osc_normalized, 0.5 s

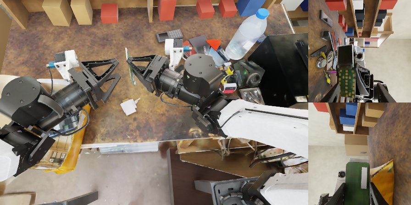R 353 -12 178, 60 78 -15, -3 -17 -98, 38. L 323 35 205, 59 -81 -8, 4 -7 100, 58. Camera 86 -17 590, 36 -8 -93, -11 -99 4

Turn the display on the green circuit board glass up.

[-0.007, 0.020, 0.031, 0.088, 0.027, -0.009, 0.30, 0.001, -0.007, -0.003, -0.016, 0.010, -0.014, -0.22]
